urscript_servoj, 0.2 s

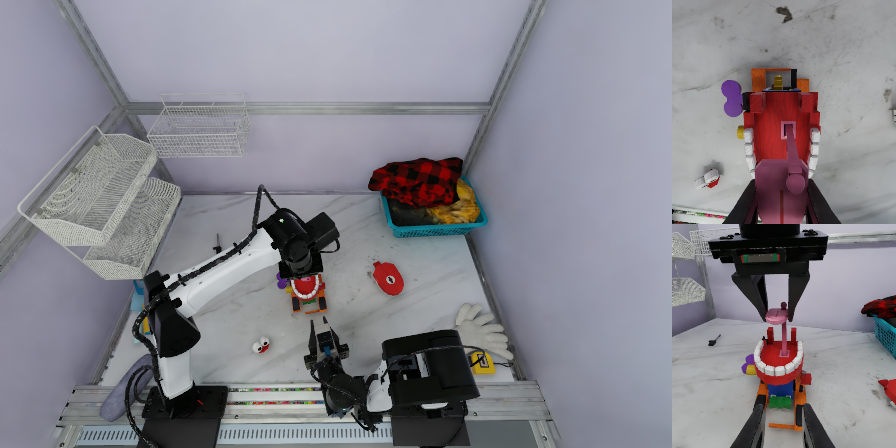R joints 94 98 17 87 78 -7, 146 -33 168, 96 26 0, 26 -96 1, 26. L joints -53 111 113 -83 -14 -62, 274 11 202, 27 3 -96, 19 -98 2, 31. Camera -105 -70 883, 62 -1 -79, -1 -100 1
servoj([1.6478, 1.7094, 0.2941, 1.5270, 1.3630, -0.1189]) # right
rq_move(183) # right
servoj([-0.9175, 1.9426, 1.9638, -1.4465, -0.2405, -1.0895]) # left
rq_move(169) # left

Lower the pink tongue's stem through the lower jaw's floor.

servoj([-0.9171, 1.9294, 1.9387, -1.4333, -0.2339, -1.0814]) # left
rq_move(255) # left
